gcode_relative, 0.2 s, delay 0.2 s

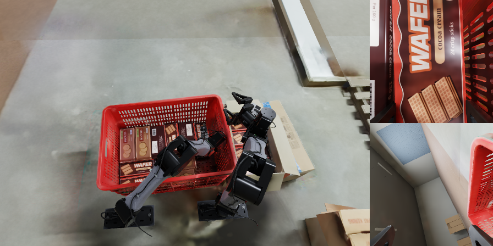R 408 -271 522, 87 47 -12, -28 30 -91, 91. L 356 -173 170, 46 -2 -89, 3 -100 4, 82. Camera -86 -44 1294, 47 -2 -88, -7 -100 -1

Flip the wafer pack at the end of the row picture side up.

T1 G91 G1 X0.0 Y0.0 Z0.0 A0.0 B0.0 C0.0 S92.0
T2 G91 G1 X-0.4 Y0.1 Z0.4 A0.0 B0.0 C0.0 S79.8
